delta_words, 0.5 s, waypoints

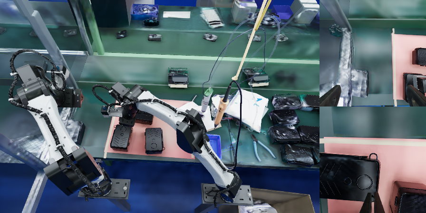R -158 803 444, -32 95 2, 4 -1 100, 4. L -351 624 459, 4 80 60, 100 -1 -5, 94. Camera 891, 1 83 56, 100 -1 0

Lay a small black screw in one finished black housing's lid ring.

R left 4 up 8 near 8 tipnear 1 close 4
